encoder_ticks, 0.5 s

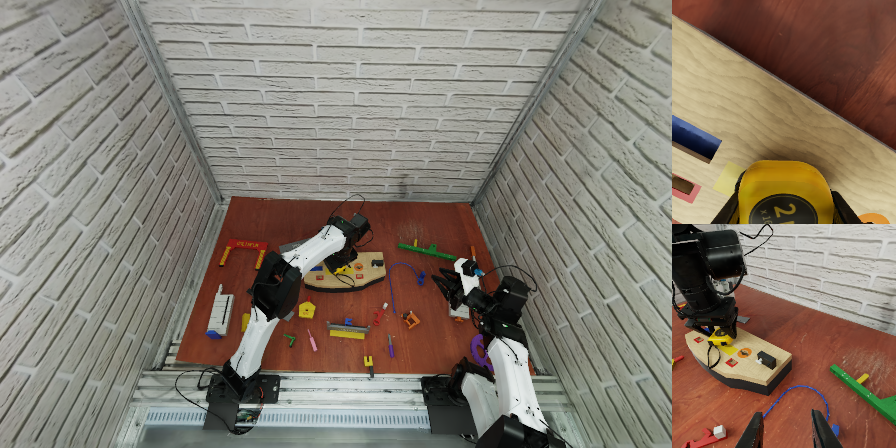R joints -22 45 24 -4 -60 -23, 266 -255 207, 74 63 -22, 65 -76 0, 31. L joints -39 128 113 -70 -10 -73, 371 41 81, 16 8 -98, 57 -82 2, 53. Camera -107 56 915, 62 -1 -79, 1 -100 2
1797,2556,2316,2000,1363,1789,31,1607,3509,3335,1249,1938,1216,53

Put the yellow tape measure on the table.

1797,2556,2316,2000,1363,1789,30,1606,3509,3339,1244,1938,1215,12
